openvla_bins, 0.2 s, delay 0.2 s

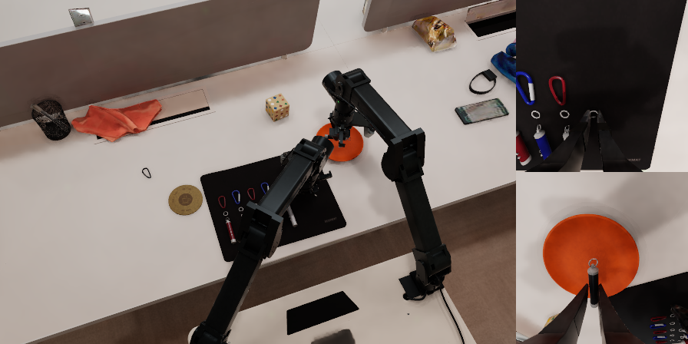R 241 -110 1461, -2 50 87, -10 86 -50, 12. L 121 59 1399, -7 38 92, 96 -24 17, 12. Camera 1246, 0 -52 -86

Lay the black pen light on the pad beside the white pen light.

128 128 128 128 128 128 0 128 128 128 128 128 128 73
